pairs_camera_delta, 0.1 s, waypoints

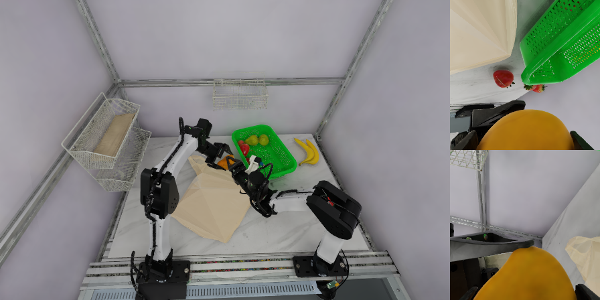R 24 58 823, -53 -62 58, 24 55 80, 74. L 11 53 832, 70 47 53, 43 -88 21, 72. Camera 860, 0 -66 -75

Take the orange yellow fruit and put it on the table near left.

R: position x=+1 y=+1 z=-1 rotation rx=+0.0 ry=+0.0 rz=+0.4 grip=+15 | L: position x=+1 y=+0 z=+0 rotation rx=+0.0 ry=+0.2 rz=+0.2 grip=-5
